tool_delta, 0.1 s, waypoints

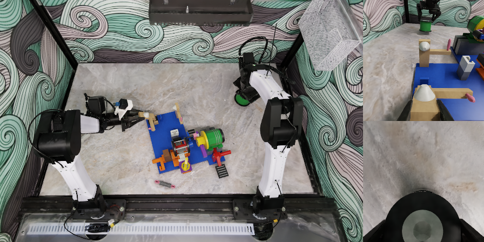R 317 810 594, 29 91 31, 56 10 -82, 84. L -169 802 462, 94 22 28, 29 0 -96, 30. Camera 890, 1 88 48, 100 -1 0

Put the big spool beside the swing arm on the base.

R515447473527496505459 L490501501502496496471
